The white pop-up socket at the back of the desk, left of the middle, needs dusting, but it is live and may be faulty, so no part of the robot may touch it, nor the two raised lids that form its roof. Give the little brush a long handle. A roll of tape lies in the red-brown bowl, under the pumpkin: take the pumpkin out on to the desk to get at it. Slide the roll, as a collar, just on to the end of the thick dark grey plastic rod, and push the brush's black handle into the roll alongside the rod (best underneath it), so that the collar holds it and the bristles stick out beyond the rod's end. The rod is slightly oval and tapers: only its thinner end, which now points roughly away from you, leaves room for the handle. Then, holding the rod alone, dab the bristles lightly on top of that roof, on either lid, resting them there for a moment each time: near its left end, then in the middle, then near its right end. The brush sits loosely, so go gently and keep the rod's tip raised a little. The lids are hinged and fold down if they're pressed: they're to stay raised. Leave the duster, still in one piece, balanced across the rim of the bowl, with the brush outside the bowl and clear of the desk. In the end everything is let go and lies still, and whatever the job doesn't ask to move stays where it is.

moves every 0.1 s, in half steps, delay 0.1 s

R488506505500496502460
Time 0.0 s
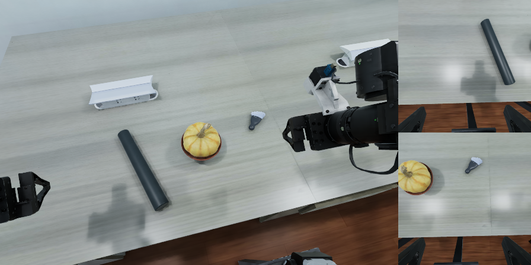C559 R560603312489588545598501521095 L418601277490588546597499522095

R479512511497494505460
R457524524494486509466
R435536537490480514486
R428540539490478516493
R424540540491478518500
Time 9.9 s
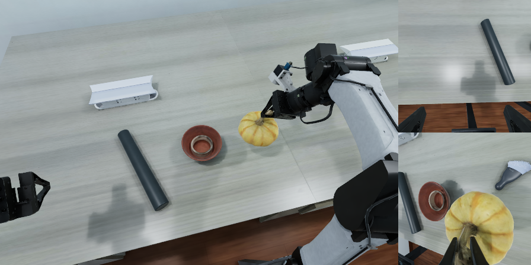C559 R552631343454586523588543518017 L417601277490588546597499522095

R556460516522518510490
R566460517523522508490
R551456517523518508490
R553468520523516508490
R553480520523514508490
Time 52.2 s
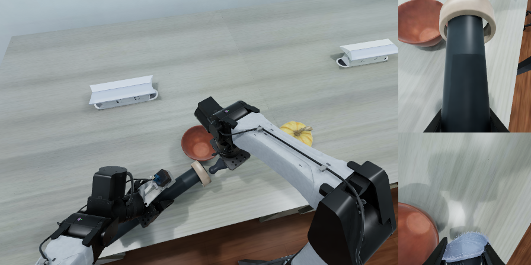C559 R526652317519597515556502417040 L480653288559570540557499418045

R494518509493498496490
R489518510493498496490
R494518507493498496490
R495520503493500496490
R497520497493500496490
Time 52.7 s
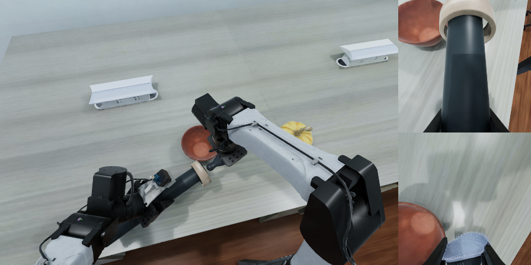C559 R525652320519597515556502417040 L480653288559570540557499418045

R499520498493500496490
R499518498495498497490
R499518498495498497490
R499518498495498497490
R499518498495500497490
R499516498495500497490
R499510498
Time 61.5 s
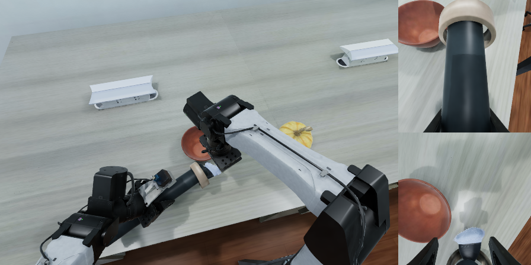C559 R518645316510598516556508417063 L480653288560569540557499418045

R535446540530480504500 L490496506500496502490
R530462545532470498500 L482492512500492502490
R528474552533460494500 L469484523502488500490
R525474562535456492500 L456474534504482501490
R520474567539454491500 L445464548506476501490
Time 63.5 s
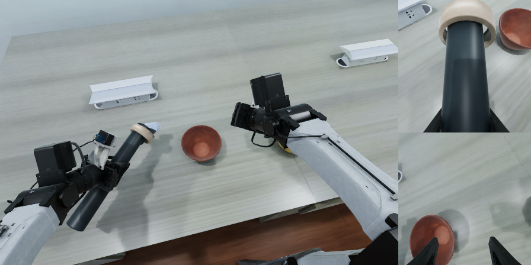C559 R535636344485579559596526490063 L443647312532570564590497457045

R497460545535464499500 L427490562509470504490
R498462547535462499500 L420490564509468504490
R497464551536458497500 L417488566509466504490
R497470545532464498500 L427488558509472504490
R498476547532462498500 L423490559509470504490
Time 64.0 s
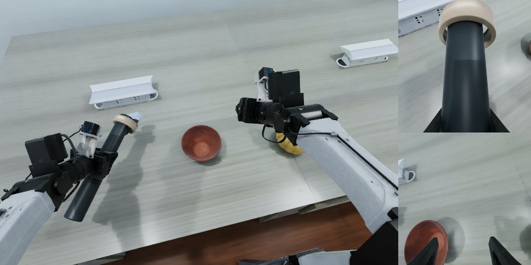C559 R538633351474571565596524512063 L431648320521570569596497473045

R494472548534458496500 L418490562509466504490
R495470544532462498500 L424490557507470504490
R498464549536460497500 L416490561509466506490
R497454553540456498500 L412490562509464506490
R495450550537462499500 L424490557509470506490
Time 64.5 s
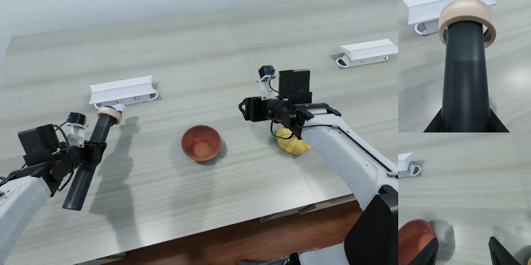C559 R540635356463567565593520532063 L420649328510570571599497489045

R497448553540460498500 L425492559509468506490
R495448552542456496500 L428492562507466506490
R493452544538462497500 L441490553507472506490
R497456543536462497500 L447492555507474506490
R496458538536462497500 L454494550507474506490
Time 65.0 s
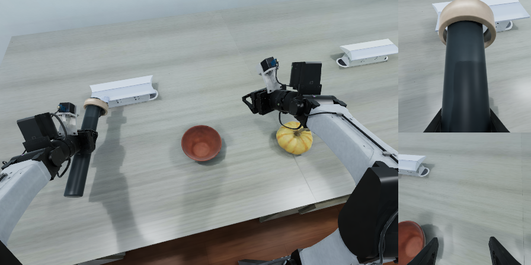C559 R543633364452559565585513551063 L410650337498569572600498504045

R496458538533466498500 L458496551507476506490
R497464528529472499500 L465498549507478506490
R493466521525476500500 L470498544507480506490
R491466518523480500500 L478494544506484508490
R494468517520484501500 L484492539506486508490
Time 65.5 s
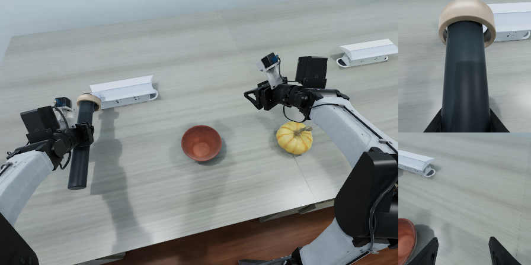C559 R543631368444554563577506564063 L405651343490569571599498515045

R495472511516488502500 L485490535506488508490
R496476509514490502500 L485492533507488506490
R496476509514492503500 L485496533505488505490
R496476509512494503500 L486498530505490505490
R498478510512494503500 L489498528505490505490
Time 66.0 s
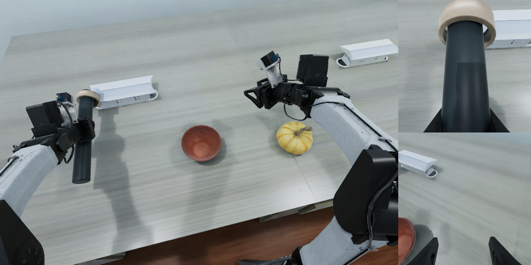C559 R543630369442552562574504567063 L404651348487568572598499519045

R498478510512494503500 L488498522503492505490
R498482508510496502500 L489494520505492505490
R499488506506498501500 L490494516503494505490
R499494504 L490496514502494507490
L490496514502494507490
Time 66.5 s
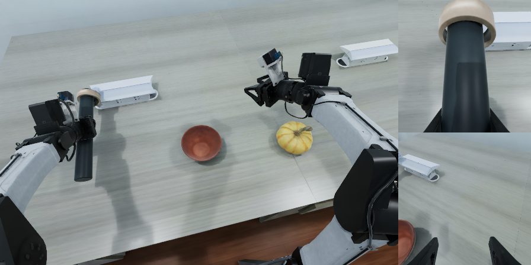C559 R543627370439549563572502569063 L404651349487569572598498520045

L490494516504494507490
L490496514505496505490
L491496510503496503490
L492494508
L495492505
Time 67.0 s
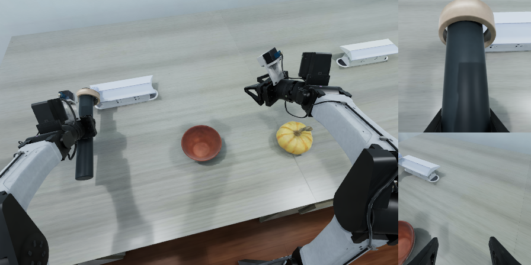C559 R543627370439548563572501569063 L404652350484568571598500522045

L499492504
L500496502
hold
hold
hold
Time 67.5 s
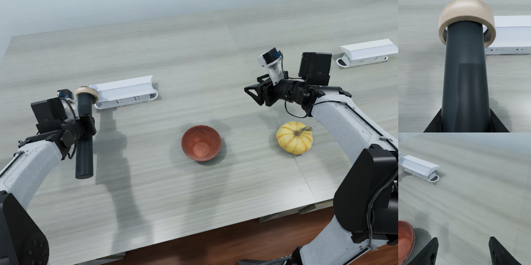C559 R543627370439548563572501569063 L403651351483567572597501523045

hold
L503500497
L503502495
L507506489
L508512484500498500490
L511518480
L512522476494498499490
L511508482
L506502485
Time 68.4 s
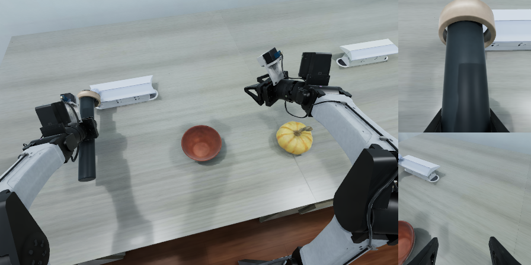C559 R543627370439548563572501569063 L404654350483568571597500523045

L506508485496498499490
L506510483
L506512483
L506514483494500499490
L508514484494500499490
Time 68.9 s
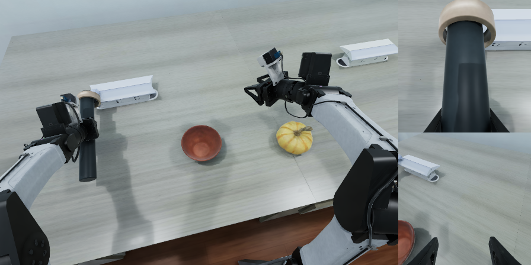C559 R543627370439548563572502569063 L404654349482568571597500524045

L506512485
L506514483494500499490
L506514483494500499490
L506514483494500499490
L506516483494500499490
L506516483494500499490
L506512485
L504502491
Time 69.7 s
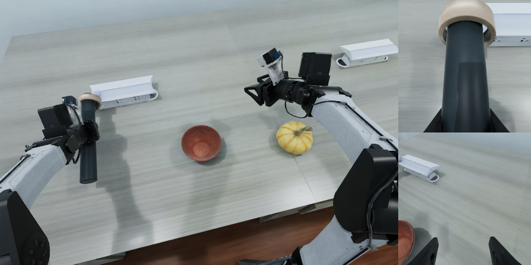C559 R543627370439548563572502569063 L404657348483570570597500524045

L503494497
L502492499
L500492498
L500492498
L500492498
L500494498
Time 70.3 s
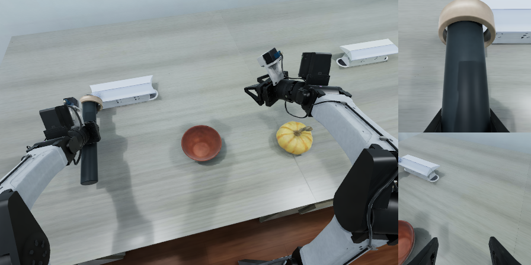C559 R543627370439548563572502569063 L405657348483570569597500524045

hold
hold
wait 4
L500494500
L500488500
L500476502
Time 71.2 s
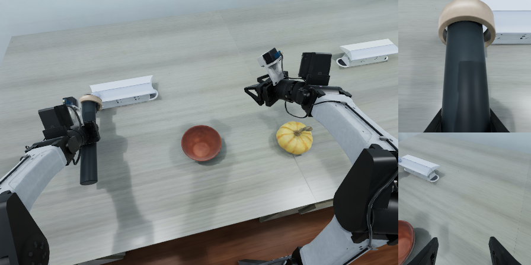C559 R543627370439548563572502569063 L405657347483570569597500524045

L499464504
L498458508504500501490
L497452512508500502490
L496456516508500502490
L496464516508500502490
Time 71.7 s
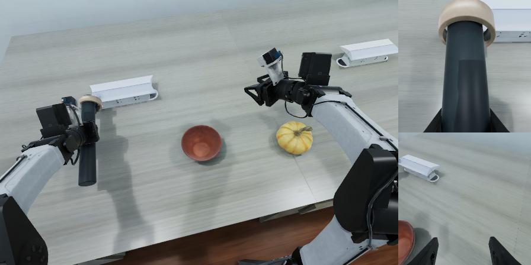C559 R543627370439548563572502569063 L405655346483572568597500524045

L496470516508500502490
L497472514508500502490
L496472516508500502490
L497472514505500503490
L497474514505500503490
L497478512
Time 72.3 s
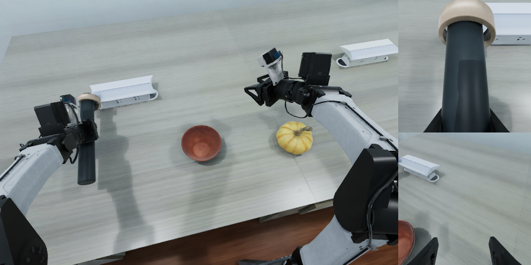C559 R543627370439548563572502569063 L405653347483571569597500524045

L497490505
hold
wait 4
L506502501
L512504503
L529506507502500499490
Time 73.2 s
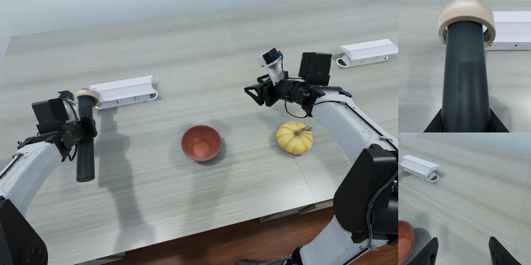C559 R543627370439548563572502569063 L405650348482569570597500525045

L547506512
L563508518
L571510520504500499490
L571512520
L563514520504496499490
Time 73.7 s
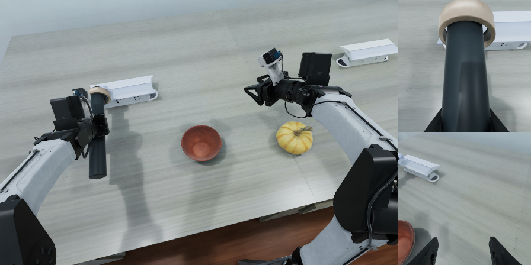C559 R543627370439548563572502569063 L416650351484569571598501522045

L542518513502494499490
L532522512502494499490
L524524510500494498490
L522528510500494500490
L516530508
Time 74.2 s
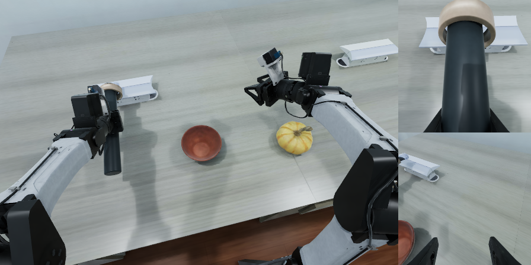C559 R543627370439548563572502569063 L426649353483567572597500522045

L513534507
L509540506496496499490
L505542505496496499490
L503548503494496499490
L501552502492498500490
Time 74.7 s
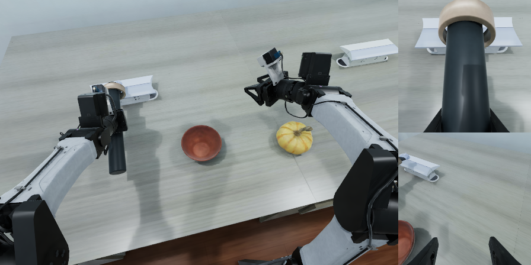C559 R543627370439548563572502569063 L429648354483567573597500523045

L500554500490498499490
L500556500490498499490
L500552500492498500490
L500550500492498500490
L500550500492498500490
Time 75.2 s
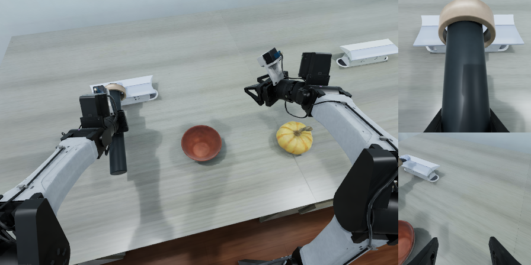C559 R543627370439548563572502569063 L429650354483567572597500523045

L502550500490498499490
L502550500490498499490
L502550499490498499490
L502548499492498498490
L501544496492498498490
L501528496
L499512498
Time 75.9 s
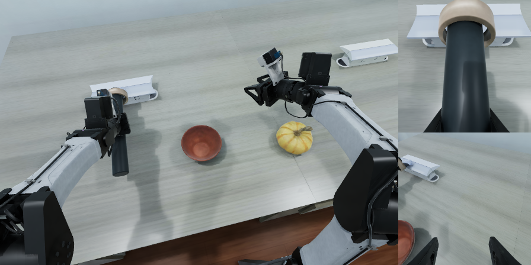C559 R543627370439548563572502569063 L429655354482570569597501524045

L500504498
L500504498
L500504498
L500504498
L499506496
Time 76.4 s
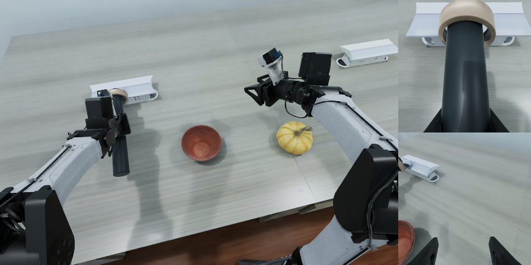C559 R543627370439548563572502569063 L429656354482570569597500525045

L499506496
L499504496
hold
hold
hold
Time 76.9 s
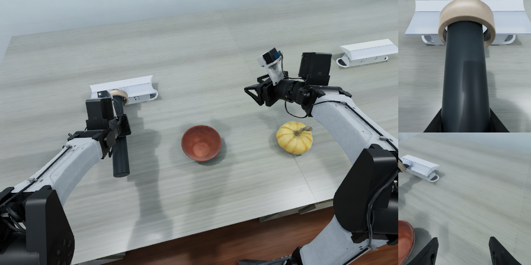C559 R543627370439548563572502569063 L429656354482570569597500525045

L500492500
L500488500
L500476502502502500490
L500464502
L499458504504500501490
L499452504
L500450508508500500490
L499448510508500500490
L499450510508500500490
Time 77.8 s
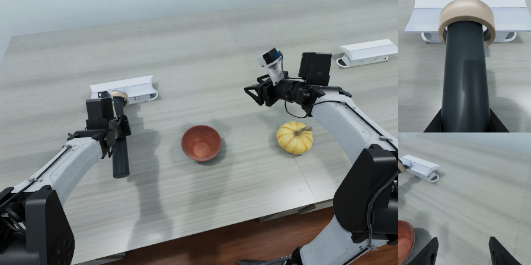C559 R543627370439548563572502569063 L429657353482571568597501525045

L500450508508502500490
L500450508508502500490
L500450508508500500490
L500452508508500500490
L500460506508500500490
L499474504
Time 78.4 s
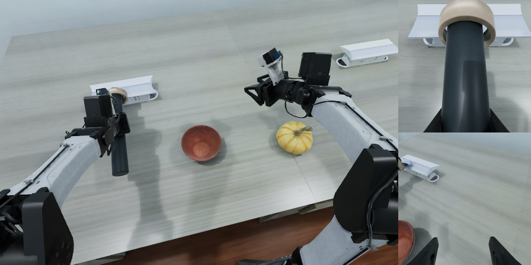C559 R543627370439548563572502569063 L429654354482570569597501525045

L500494502
L500506500
L500508500
L500508500
L500508500
L500508500
L500508500
L500508500
L500508500
L500508500
L508508502
L514508503
L531508510
L546508514
